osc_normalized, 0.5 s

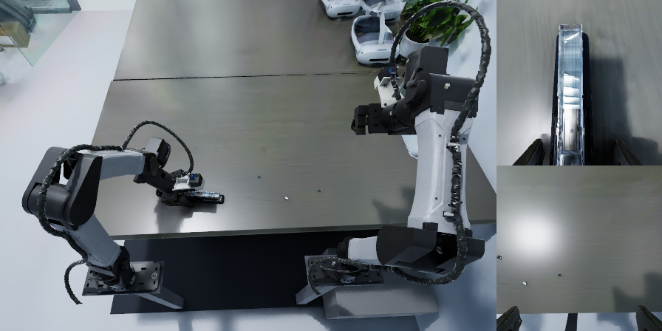R 274 -352 310, 47 1 -88, 0 -100 -1, 93. L 239 136 14, -10 -61 -79, -99 14 2, 57. Camera -150 -26 833, 52 -2 -85, -4 -100 1

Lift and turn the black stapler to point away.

[0.000, 0.000, 0.000, 0.000, 0.000, 0.000, -1.00, -0.001, 0.003, 0.001, 0.000, 0.000, 0.000, -0.21]
